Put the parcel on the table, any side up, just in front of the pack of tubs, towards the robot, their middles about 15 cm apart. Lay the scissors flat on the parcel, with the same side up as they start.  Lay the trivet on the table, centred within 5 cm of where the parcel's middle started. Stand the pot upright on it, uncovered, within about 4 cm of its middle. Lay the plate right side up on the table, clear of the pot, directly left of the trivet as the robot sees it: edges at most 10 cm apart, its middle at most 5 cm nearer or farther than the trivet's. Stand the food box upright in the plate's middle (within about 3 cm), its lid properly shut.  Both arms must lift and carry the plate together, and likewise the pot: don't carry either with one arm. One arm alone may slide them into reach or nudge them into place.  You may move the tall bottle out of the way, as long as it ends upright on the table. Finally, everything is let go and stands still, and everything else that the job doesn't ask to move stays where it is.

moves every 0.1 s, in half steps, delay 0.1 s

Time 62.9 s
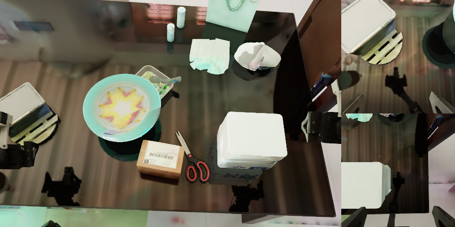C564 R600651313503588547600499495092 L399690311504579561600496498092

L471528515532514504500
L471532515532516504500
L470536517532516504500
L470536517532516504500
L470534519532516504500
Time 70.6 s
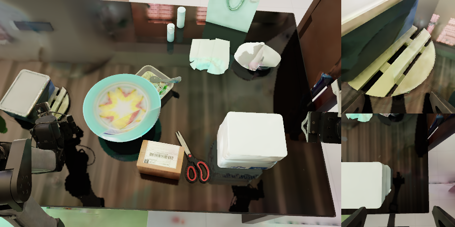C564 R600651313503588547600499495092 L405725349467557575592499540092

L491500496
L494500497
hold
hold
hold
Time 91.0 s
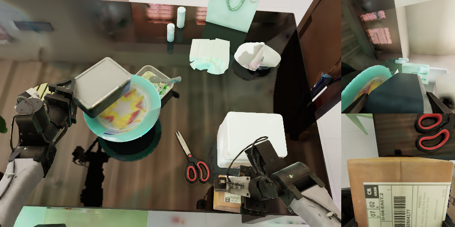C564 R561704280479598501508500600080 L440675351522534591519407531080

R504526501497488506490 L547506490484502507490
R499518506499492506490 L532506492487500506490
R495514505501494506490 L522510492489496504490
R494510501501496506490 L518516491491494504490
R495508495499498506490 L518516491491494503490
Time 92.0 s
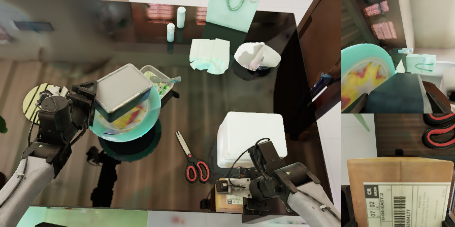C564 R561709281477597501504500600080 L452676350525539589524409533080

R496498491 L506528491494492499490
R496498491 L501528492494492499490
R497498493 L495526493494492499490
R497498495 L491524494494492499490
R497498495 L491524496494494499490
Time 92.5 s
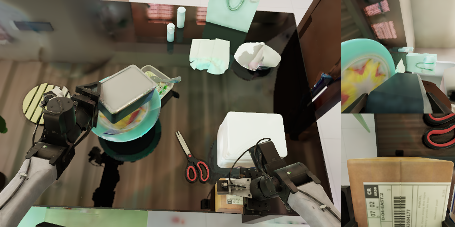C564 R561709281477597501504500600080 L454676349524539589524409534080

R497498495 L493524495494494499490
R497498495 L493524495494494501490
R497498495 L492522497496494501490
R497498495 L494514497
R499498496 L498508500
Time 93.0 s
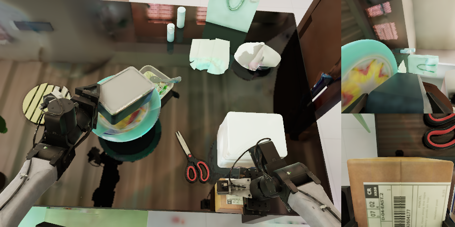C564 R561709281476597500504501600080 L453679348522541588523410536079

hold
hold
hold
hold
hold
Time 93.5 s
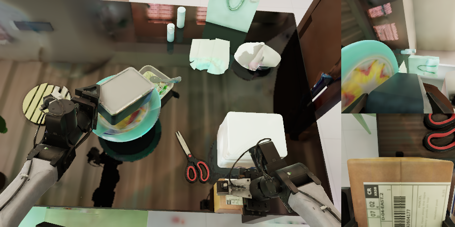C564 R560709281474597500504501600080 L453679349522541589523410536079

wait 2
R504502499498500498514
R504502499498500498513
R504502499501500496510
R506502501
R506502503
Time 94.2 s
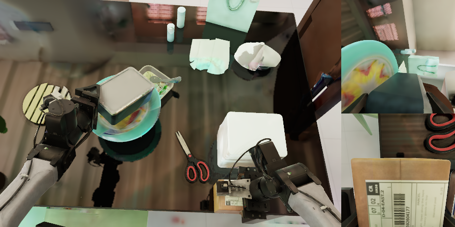C564 R560709280474596500503501600092 L453679349522541589523410536079

R506502503
R510484502 L505508497504502501490
R514468501 L508514491511504504490
R516454501 L508518491509504504490
R516450503 L503510494509502504490
R514456501 L500492502509502504490
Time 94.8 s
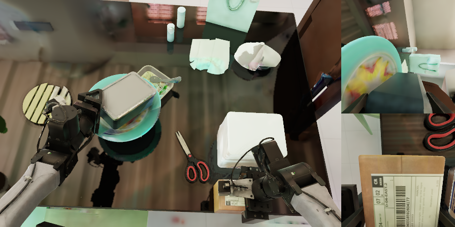C564 R561704280474597500504501600092 L454683347523540589524409534079

R512470500 L499488504509500504490
R510474502 L499496504506500503490
R509474504 L498502502
R509472506 L498504500
R509470508 L498506500
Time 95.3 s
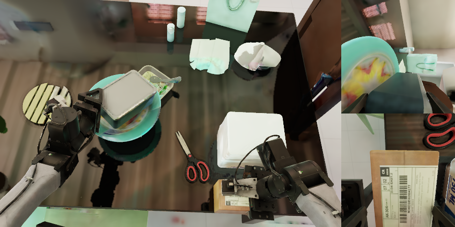C564 R563700279475597498504503600092 L454681347523536590523408531079

R509470506 L498508500
R509472508 L498508500
R507480507 L498506500
R505484507 L498504500
R505488507
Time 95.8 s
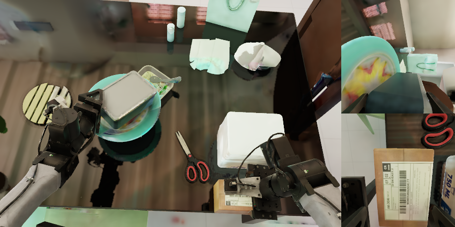C564 R563698279475597498504503600092 L454682347523536590523408531079

R503488509
R502488511
R502488511
R503490509
R503494507
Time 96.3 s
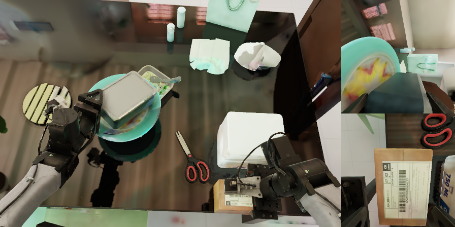C564 R563697279475597500504501600092 L454682347523536590525408531079

R504498503
hold
hold
hold
hold
R500500500498500502460 L500500500500500500514
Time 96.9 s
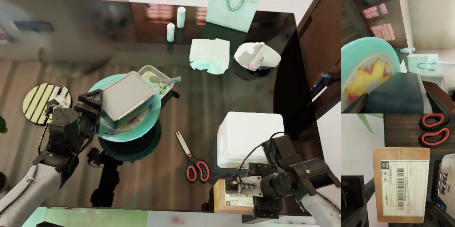C564 R564697280476597500503501600083 L454682347523536590525408531079

R500500500500500502460 L500500500500500500513
R498500500500500502477 L500500500500500500512
L500506498
L498510498
L498510498
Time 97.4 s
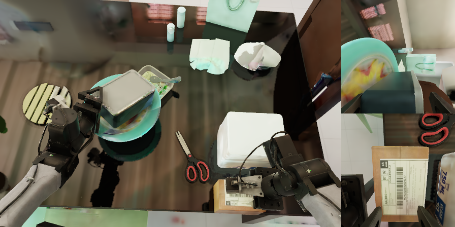C564 R564696280476597500504500600051 L454681348523534591524407529090

L498510498
R477494506503508496500 L494514499492490497500
R457486513505516493500 L490516500490480490500
R441478522510524490500 L484520499484468485500
R443476536514536488500 L478522500481462482500
R443480545517544487500 L472518499479458480500
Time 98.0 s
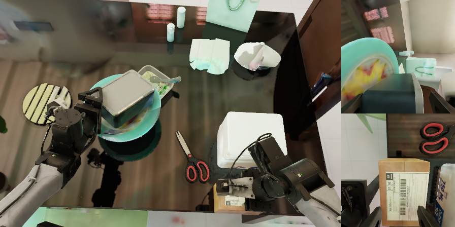C564 R556693279480598501504499600051 L453683347516537591517408535090

R442480549519546487500 L469510503479454480500
R440478552521548487500 L469502503483456481500
R437476554523548488500 L471500501483458483500
R437476554524546488500 L472504497484464485500
R438476552526546489500 L474506495484468489500
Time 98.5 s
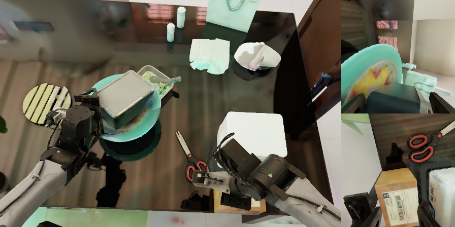C564 R544689283490599511521492597051 L450685347500545589498411545090

R438476550526546489500 L474506489487476492500
R439478548524546488500 L474504485491482496500
R442482550525548484500 L473500483492488499500
R449488548526550482500 L471494481496492499500
R455494547526554478500 L466484474498494500500
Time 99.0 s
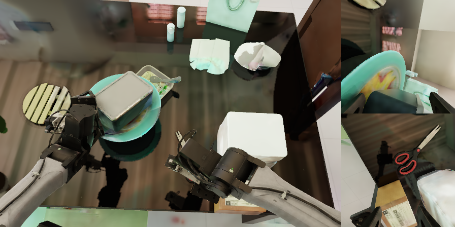C564 R527684290501597524542478588051 L448686345494550587492413549090

R461500548529556477500 L462476465
R468512553519556485500 L458474460494498501500
R476522555509554494500 L461480458487502506500
R490536555502550502500 L472472466477510512500
R500546557496548509500 L482456474472516517500
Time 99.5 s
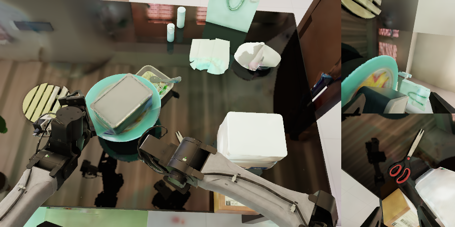C564 R519686297512595527561471574051 L442680341492548587491413548090

R507560552494544513500 L489434484472520521500
R502568547493538517500 L487434481469522523500
R500580543491534519500 L470466486465524526500
R501586541489532518500 L454502496458526529500
R500586545491532519500 L448540507454528530500
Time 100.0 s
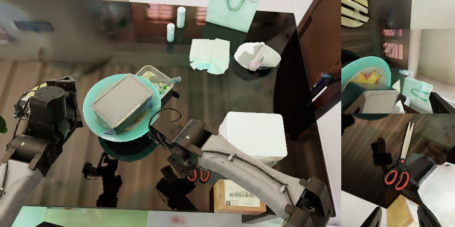C564 R524695305511598518578481559051 L437663344492554584506416554090

R498586544493530519500 L452554510456532531500
R498584544493530519500 L457554513462534528500
R498584542493530519500 L459550515469532525500
R494564533495522515500 L460546519474530522500
R490546521498514510500 L460544521476528520500
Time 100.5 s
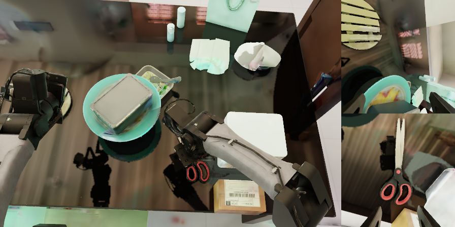C564 R527707312504599510589492546051 L425673349491568573527431567090

R488530512501508506500 L459544523478526518500
R490526508501506504500 L459542525481524517500
R495526507 L459542525481522515500
R497526506 L456538529483522515500
R499524506 L455536533485522516500
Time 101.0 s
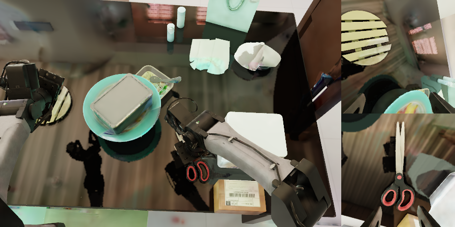C564 R526709312502599510590494544051 L415683356490576564543445572090

R499516506 L453534534485522516500
R499508504 L453534536485522516500
L452534538487522516500
L453536536485524516500
L453538536483524517500
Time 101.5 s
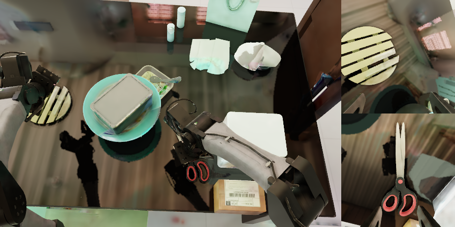C564 R525710313501599510590494542051 L406691362488580559554456571090

L450538538483524517500
L451540534481522517500
L450544528476522518500
L451546526474522520500
L449550521470522521500
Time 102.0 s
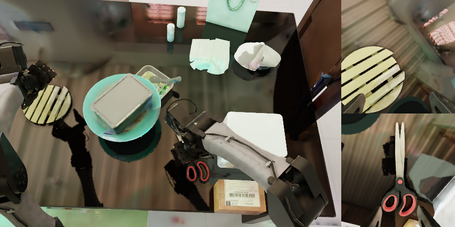C564 R525710313501599510590494542051 L398697373486582556568467565090

L446552519467522525500
L457542502472514517500
L458540494472512517500
L459538491471512515500
L458536498473510515500
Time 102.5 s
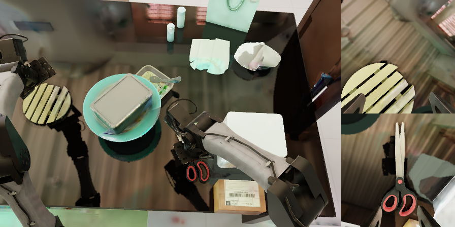C564 R525710313501599510590494542051 L392702380482584550578482559090

L463536489476508512500
L469538480476506510500
L471534481476504508500
L470530486478504508500
L470530486479502506500
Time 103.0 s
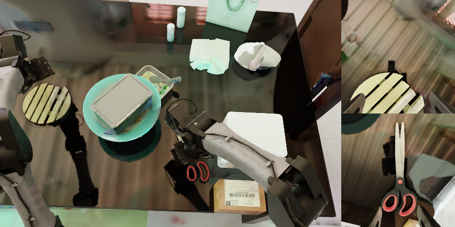C564 R525710313501599510590494542051 L388705384478585547583491555090

L471532482479502506500
L471532481479502506500
L473532481479502504500
L478528478481500503500
L480526476484498501500
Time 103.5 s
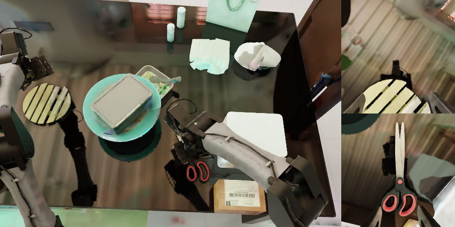C564 R525710313501599510590494542051 L386707386476586545585496553090

L483524470484498499500
L485524473484498499500
L485524473484498499500
L485524473484496499500
L486520475486496498500
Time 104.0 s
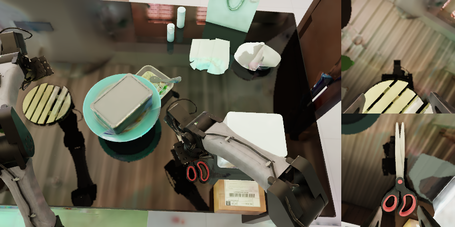C564 R525710313501599510590494542051 L384708384475587542585499553090

L491516480490498498500
L498506489494500499500
L503502496
hold
hold
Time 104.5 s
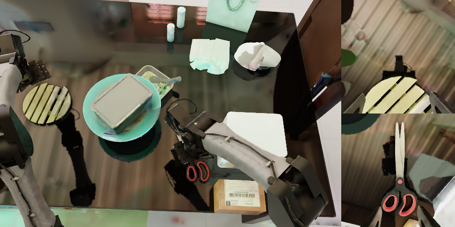C564 R525710313501599510590494542051 L383710382475589538584500554090

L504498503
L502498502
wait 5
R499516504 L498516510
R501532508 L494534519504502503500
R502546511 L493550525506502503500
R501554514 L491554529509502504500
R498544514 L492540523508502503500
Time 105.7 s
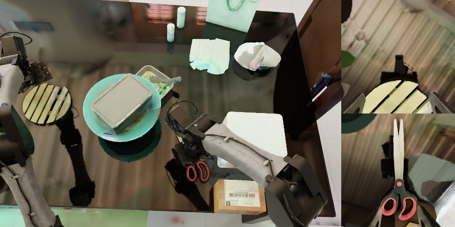C564 R526715313502600510591494541051 L382715384475589539585500553090

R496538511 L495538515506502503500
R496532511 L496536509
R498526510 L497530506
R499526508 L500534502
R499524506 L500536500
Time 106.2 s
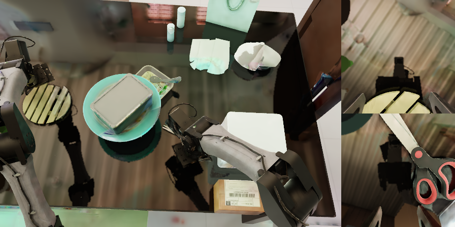C564 R526720315501599511591494541051 L382719386475587541585500552090

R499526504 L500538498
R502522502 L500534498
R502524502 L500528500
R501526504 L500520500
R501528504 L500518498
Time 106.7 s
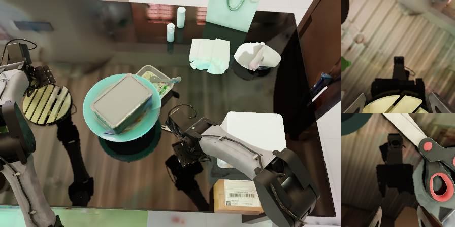C564 R526722315501599511591494541051 L382722386475587541585500552090

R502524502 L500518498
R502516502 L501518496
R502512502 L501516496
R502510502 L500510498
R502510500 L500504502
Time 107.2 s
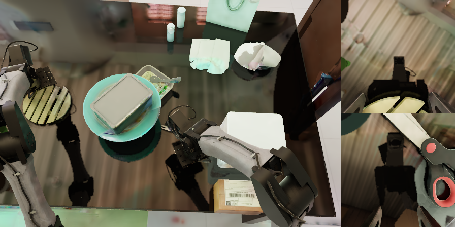C564 R526724315501599511591494541051 L382724385475588541585500552090

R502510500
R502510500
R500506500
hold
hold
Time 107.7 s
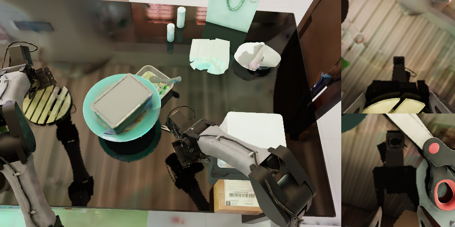C564 R526725315502599510590494542051 L382724386474587541585500552090

hold
R497484504500492500500 L503498492
R495470505500482500500 L507500485
R493458515502470500500 L512498480
R492450521502460502500 L513490474
R496456524502452502500 L515490464496500497500
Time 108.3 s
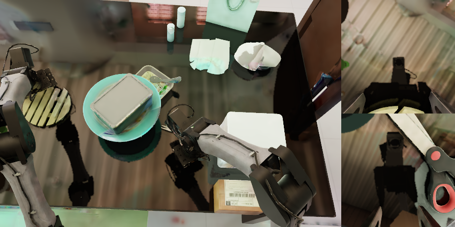C564 R525723318500599512585494552051 L382725385474586543585500553090

R498464520502448502500 L518490457492500497500
R498472522504444503500 L523490451491500496500
R495474526504442503500 L525490450491500494500
R492476531505440505500 L528490444491500494500
R489478537507442507500 L531490443491500494500
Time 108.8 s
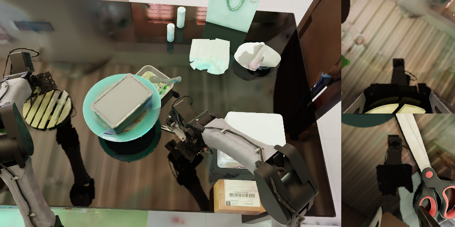C564 R526720323496599512565493576051 L383725381473586544585500553090

R489484537507448507500 L535490439489502494500
R487490538506454509500 L537490440489502494500
R488490543506460511500 L540490436489502494500
R487490548508464514500 L543490433489502494500
R487490548507468516500 L544490427489500494500
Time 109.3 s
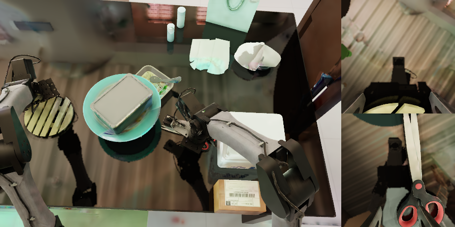C564 R527721329490599511543494590051 L387725373474587541585500553090

R487492548507468516500 L544490423489500494500
R483498538506476513500 L545490419489498494500
R482502529506482511500 L546490415489496494500
R480506521504490509500 L546490413489494494500
R481508517504494509500 L547490411489492492500
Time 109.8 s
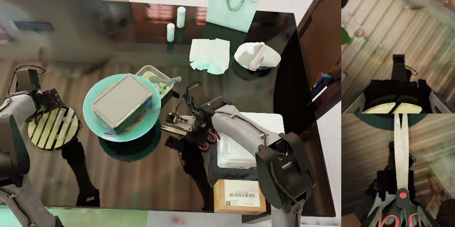C564 R528723334485598510532495595051 L393725360475589538584500554091

R483510515503496507500 L545490411489490492500
R486512512503498507500 L545490411489488492500
R488506508503498507500 L545490411489488492500
R488500508503500507500 L545490409489486492500
R491500504 L545490409489484492500
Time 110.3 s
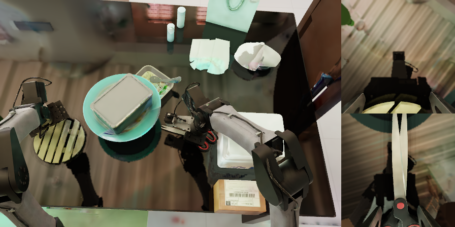C564 R527725336484598512531493595051 L401725347476591534582500558091

R492502501 L545490409489482492500
R494502499 L543490408489480492500
R494502499 L543490408489478492500
R494502497 L543490406489476492500
R496500497 L543490406489474492500
